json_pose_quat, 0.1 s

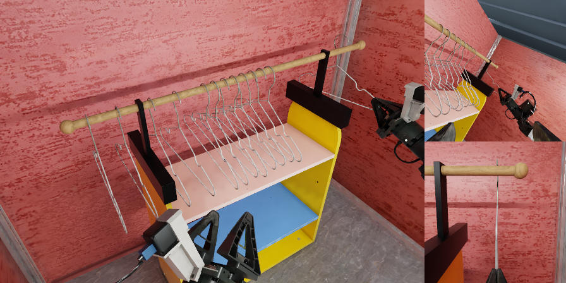R 453 -373 545, 94 4 34, 4 -100 2, 2. L 270 189 588, 56 -74 37, -79 -34 51, 70. Camera -2 351 952, 73 -37 -57, -47 -88 -3
{"right": {"position": [0.453, -0.373, 0.545], "rotation": [0.010, -0.575, -0.017, -0.818], "gripper": 0.002}, "left": {"position": [0.270, 0.189, 0.588], "rotation": [0.565, 0.554, -0.098, 0.603], "gripper": 0.070}}

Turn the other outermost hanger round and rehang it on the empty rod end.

{"right": {"position": [0.431, -0.372, 0.541], "rotation": [0.011, -0.541, -0.022, -0.841], "gripper": 0.000}, "left": {"position": [0.271, 0.189, 0.587]}}
